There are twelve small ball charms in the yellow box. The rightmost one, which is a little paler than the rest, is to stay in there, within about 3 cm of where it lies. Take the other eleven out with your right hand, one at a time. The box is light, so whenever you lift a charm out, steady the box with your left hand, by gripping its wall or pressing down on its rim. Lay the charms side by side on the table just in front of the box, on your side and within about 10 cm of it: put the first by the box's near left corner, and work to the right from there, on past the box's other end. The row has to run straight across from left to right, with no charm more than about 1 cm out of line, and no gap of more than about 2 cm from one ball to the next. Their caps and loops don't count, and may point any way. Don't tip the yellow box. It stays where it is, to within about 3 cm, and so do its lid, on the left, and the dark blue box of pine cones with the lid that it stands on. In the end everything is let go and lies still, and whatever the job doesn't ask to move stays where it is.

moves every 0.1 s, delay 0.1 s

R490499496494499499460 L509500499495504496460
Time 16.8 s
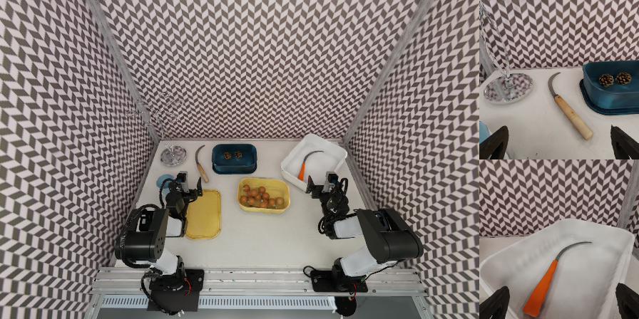C551 R592689375504508600600498496095 L445691375504514599600501496095

R479497491488498499460 L519501498490508491460
R471494488484497498469 L526499497486511487460
R469496488481497498490 L532496499485513485460
R472507489476498497495 L534502498482514484460
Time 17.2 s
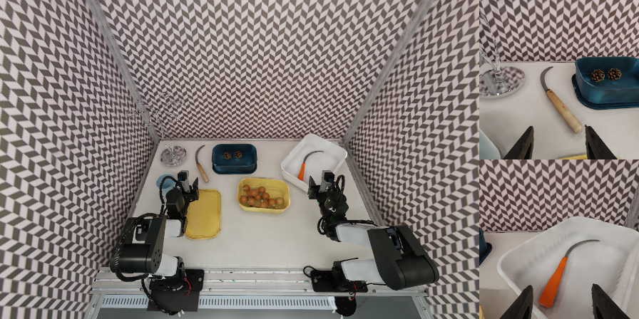C551 R585684373499514599600497501049 L449690374510521597599495490038

R473516487473499496500 L535508496479515484472
R474517485473500496500 L535510494478515483489
R474515484474500496500 L535508494479515483500
R475511484475500497500 L536505493480515483500
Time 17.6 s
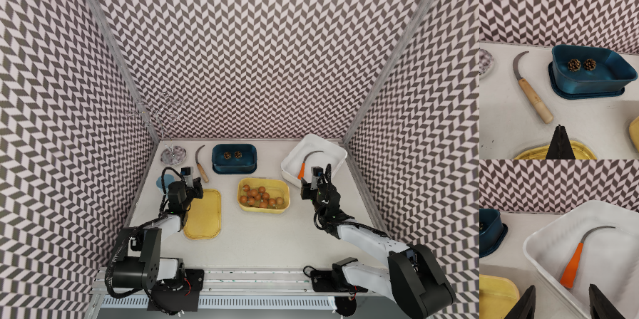C551 R574685370495535594600495507047 L457691373526535590596478481000

R475508484476500497500 L536503493480515483500
R474507484477500497500 L536501493481515483500
R474509484477500496500 L536502493481515482500
R474512484477500496500 L536505492480515482500
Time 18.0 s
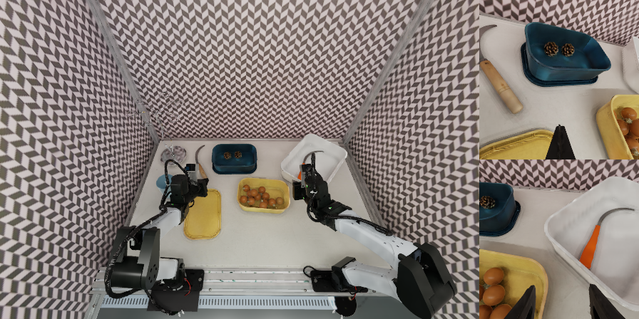C551 R564685366492554584599494513047 L466691372543544579588460474000

R474510484477500496500 L537505492480515482500
R474509485478500496500 L536502492480515483500
R473507485478500496500 L536500492481515483500
R473508485478500496500 L536500492481515482500
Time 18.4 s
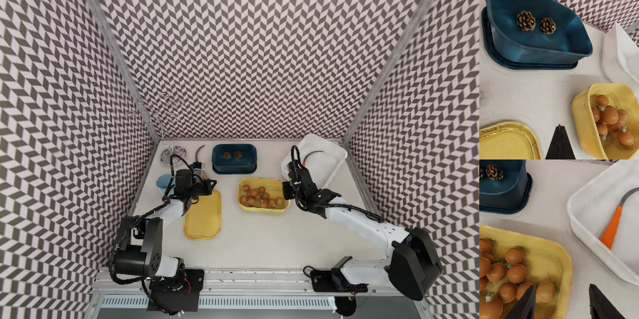C551 R553687363492570571598494517047 L475693371560550563577442473000

R471509484478499497500 L536501491481516482500
R471510483478498497500 L536501491481516482500
R471511483477498497500 L535499491482516482500
R481508485483499498500 L526496493487512486500
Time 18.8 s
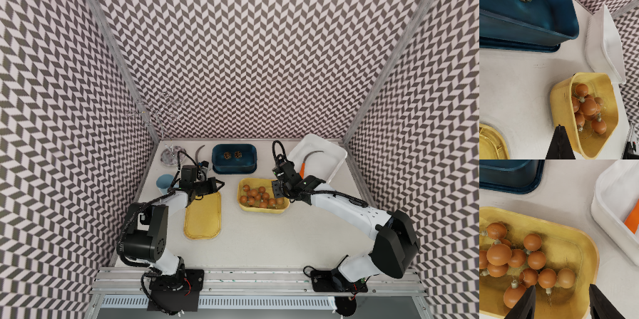C551 R543689361493583555598494521047 L484696370574550545563426477000

R482507486484499498500 L524495493488511487500
R485507485485499498500 L522494494489510488500
R480505488486498498500 L523495495489510488500
R486505489489499499500 L518495495492508491500
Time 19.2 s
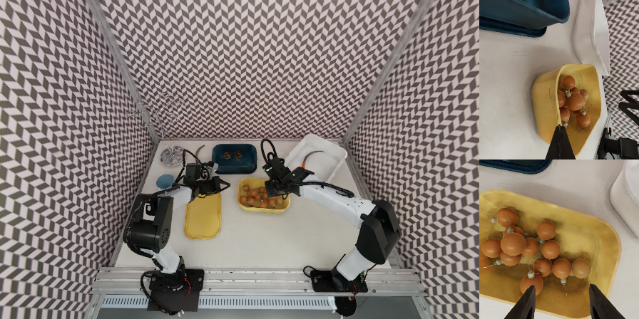C551 R537691359493590542597496524047 L490696369583545532553417481000

R489504489490499499500 L515495495492507492500
R491503490491499499500 L513494496493507492500
R488502493492499499500 L513495498494507492500
R488503493492499499500 L513496497494506493500
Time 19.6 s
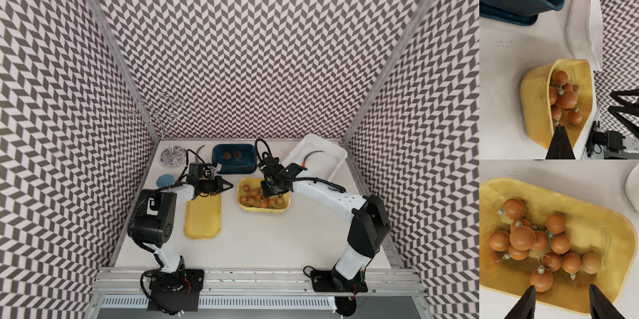C551 R534692358493594535597498525047 L493697368587542525547413485000

R489503492492499498500 L513496496494506493500
R490503492492499498500 L513494497495506493500
R490502492493499498500 L512494499495506493500
R493501492494499499500 L510494500497505494500
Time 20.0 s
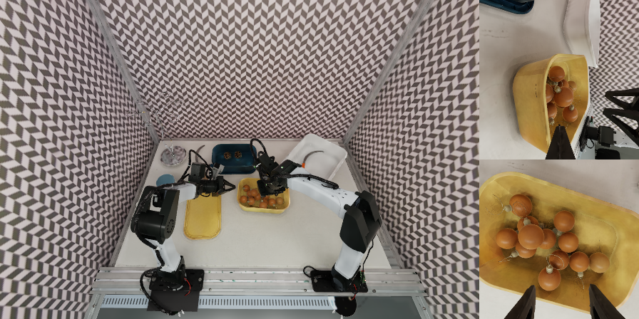C551 R530693358494595529596498526047 L496698368590540520542410488000

R496501493496500499500 L508493500498504496500
R498500494497500499500 L506493499500503497500
R498500495 L505492500500503497500
R498500495 L505493500500503497500
